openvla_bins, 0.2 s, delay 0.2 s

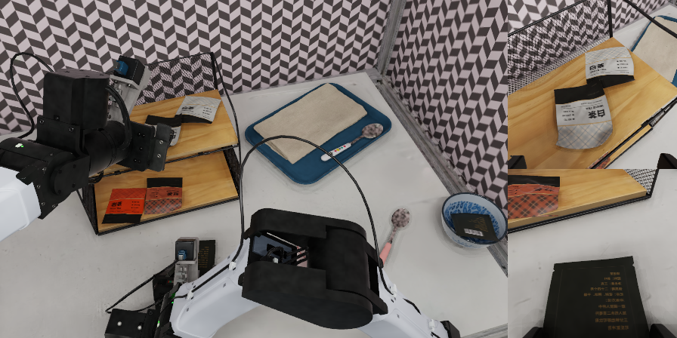R -108 185 806, 2 -40 92, 100 2 -1, 69. L -172 -63 697, 22 -27 94, 95 28 -14, 86. Camera 745, 0 -65 -76

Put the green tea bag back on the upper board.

129 128 128 126 130 127 187 128 128 128 128 128 128 243
